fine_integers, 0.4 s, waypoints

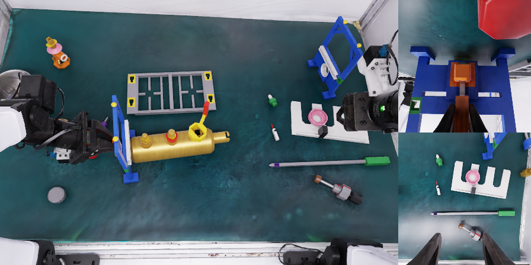R 271 -318 226, 41 0 -91, -1 -100 0, 52. L 270 186 85, 12 -73 -67, 99 16 0, 14. Camera -14 21 724, 44 -5 -90, -2 -100 5
27137,-31775,22568,30721,-86,6511,5241,27016,18579,8514,15692,18347,-6969,1358

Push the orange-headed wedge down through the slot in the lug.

27116,-31764,22553,30724,-80,6510,5324,26424,19354,6839,15679,18574,-7144,0
